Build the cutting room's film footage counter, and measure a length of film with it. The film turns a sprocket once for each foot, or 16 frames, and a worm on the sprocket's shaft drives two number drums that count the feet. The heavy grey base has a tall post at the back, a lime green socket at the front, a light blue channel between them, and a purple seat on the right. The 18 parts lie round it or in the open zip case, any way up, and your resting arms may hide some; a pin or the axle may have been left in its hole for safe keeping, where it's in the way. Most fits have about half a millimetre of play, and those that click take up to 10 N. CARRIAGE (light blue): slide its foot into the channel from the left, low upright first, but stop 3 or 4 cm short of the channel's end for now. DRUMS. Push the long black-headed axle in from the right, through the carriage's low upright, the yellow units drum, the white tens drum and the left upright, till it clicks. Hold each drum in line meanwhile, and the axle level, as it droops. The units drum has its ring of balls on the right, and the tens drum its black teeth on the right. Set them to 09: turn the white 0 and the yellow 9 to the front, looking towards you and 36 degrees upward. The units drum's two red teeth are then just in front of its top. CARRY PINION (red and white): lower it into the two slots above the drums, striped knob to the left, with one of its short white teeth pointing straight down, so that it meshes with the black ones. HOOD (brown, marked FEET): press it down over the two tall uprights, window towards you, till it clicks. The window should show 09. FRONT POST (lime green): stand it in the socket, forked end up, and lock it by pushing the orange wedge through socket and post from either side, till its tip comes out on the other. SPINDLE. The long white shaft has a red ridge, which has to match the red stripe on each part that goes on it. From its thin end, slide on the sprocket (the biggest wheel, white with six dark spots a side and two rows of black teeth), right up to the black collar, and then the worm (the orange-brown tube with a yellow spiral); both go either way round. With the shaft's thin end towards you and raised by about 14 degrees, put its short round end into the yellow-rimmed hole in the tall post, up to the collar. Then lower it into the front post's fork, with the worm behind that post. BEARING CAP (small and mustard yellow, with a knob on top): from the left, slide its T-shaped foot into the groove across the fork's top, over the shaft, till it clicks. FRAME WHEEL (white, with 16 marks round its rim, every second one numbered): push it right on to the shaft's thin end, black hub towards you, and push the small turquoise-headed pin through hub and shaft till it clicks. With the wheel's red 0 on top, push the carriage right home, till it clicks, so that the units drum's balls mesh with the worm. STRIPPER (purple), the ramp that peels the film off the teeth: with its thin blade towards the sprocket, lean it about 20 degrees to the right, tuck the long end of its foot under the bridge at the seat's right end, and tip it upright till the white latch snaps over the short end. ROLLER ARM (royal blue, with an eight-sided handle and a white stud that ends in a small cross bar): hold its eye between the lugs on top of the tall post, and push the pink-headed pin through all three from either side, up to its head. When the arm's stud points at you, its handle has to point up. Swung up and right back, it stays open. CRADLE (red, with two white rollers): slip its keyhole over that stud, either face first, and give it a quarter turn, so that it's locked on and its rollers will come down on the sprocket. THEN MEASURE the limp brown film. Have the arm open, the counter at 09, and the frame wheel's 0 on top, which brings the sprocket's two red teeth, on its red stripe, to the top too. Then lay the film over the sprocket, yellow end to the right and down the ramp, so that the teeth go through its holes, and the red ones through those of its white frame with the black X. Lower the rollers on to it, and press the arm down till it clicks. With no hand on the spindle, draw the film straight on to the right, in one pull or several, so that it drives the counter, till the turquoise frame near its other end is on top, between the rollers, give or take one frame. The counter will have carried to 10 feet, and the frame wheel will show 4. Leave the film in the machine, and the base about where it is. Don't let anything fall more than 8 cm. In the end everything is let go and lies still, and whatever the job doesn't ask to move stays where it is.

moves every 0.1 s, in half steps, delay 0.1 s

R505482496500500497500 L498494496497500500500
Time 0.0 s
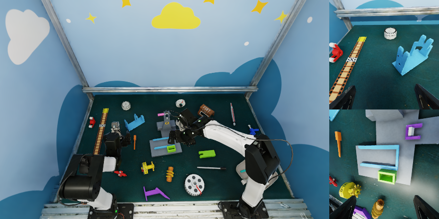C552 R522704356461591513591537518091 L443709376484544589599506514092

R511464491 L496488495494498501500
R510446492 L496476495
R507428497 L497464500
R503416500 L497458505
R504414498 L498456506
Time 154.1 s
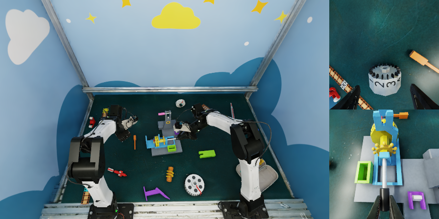C552 R528716370431571486484503599014 L447715379499592540561532428078

L500498503514508488500
L500498503514508488500
L501498506514508488500
L504496505514508488500
L502496504514508488500
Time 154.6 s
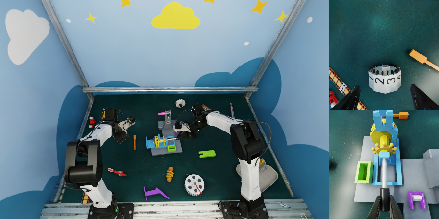C552 R528716370431571486484503599014 L446715378507588546561533428078

L502496504515508486500
L502496504515508486500
L502496504515508486500
L504496505515510486500
L504494505515510486500
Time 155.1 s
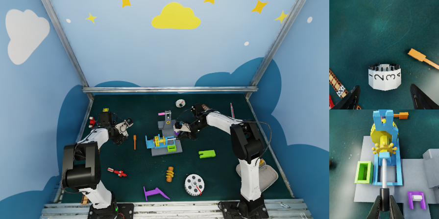C552 R528716370431571486484503599014 L445716378516584552562533428078

L502494504515510486500
L502494504515510486500
L503496502515510486500
L505496503515510486500
L505496503515510486500
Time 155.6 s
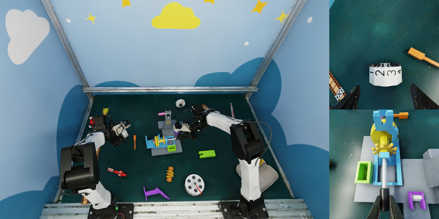C552 R528716370431571486484503599014 L444716377524579557562533428078

L505492503515510486500
L503492502515510486500
L503494502515510486500
L506496502516510484500
L506496502516510484500
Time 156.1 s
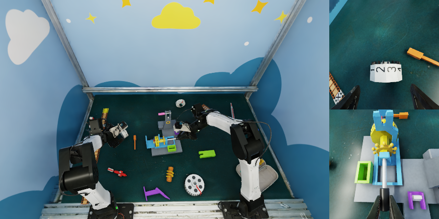C552 R528716370431571486484503599014 L443716377532572562562534429078

L506498502516510484500
L504500501513510485500
L504502501513510485500
L506506499512512484500
L507510497512512484500
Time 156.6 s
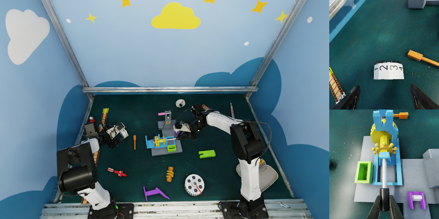C552 R528716370431571486484503599014 L442714377539563567562536430078

L508514496510512482500
L508512496511512481500
L507512497511512481500
L505512496510510482500
L506512495510510482500
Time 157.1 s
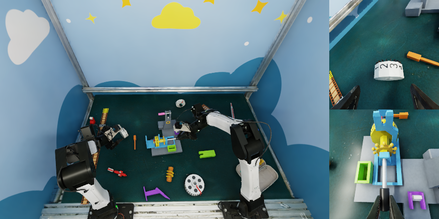C552 R528716370431571486484503599014 L441714376547554570562536430078

L507514493506508485500
L507518493503506485500
L506518495501506488500
L508516496499504492500
L508514496497504493500
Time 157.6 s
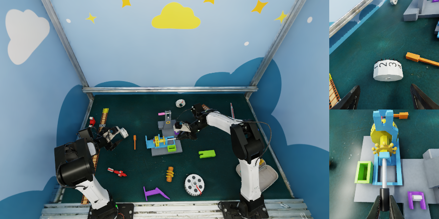C552 R528716370431571486484503599014 L440715375551548571562536431078

L508514496497502493500
L508514496495502494500
L508516496495502494500
L505514496495502494500
L504510498496502495500
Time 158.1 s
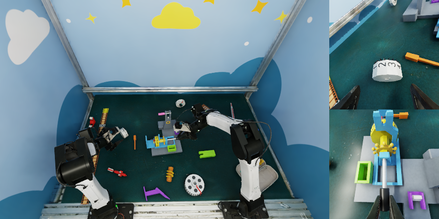C552 R528716370431571486484503599014 L441716375553548570562535430078

L503504500
hold
hold
hold
L505504518502498501500
L510506531503496500500
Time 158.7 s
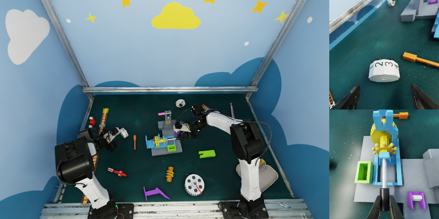C552 R528716370431571486484503599014 L442717375554547570562533429078

L510504531504496501500
L512504535505496503500
L510502534505496506500
L510506534505498506500
L508506530504498505500
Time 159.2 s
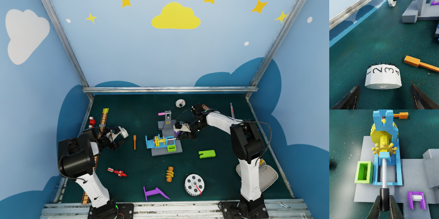C552 R528716370431571486484503599014 L445720378555546569563531429078

L508506527503498507500
L507504525503498507500
L508504523503498507500
L508506523503498507500
L503504520503498507500
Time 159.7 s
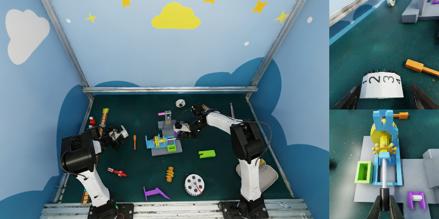C552 R528716370431571486484503599014 L447722380556547568562530428078

L500502517504496505500
L497498515505496506500
L498498513505496506500
L499498512503498507500
L499500509501498506500
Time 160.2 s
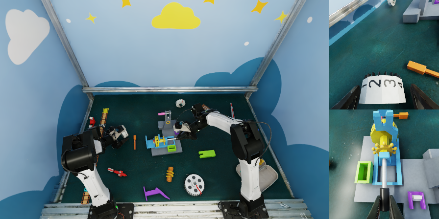C552 R528716370431571486484503599014 L448722382556546569563531429078

L500500507
L498500506
L498498506
L499498504
hold
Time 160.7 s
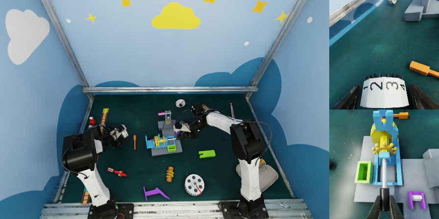C552 R528716370431571486484503599014 L447722383554547570563533429078

hold
hold
L501500498500500500460
L501502498500500500460
L501502498500500500460
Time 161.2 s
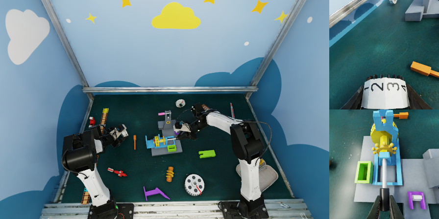C552 R528716370431571486484503599014 L447722383554547570563533429057

L501500498500500500460
L501500498500500500460
L501500498500500500460
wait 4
L499488494497500498490
L500478490492498497490
L496466492488492496490
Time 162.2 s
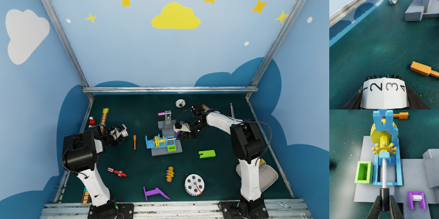C552 R528716370431571486484503599014 L448722382554548569563532429057

L491454496486488495490
L491458499482480495490
L493468500477474491490
L497480498471470489490
L495484497468468490490
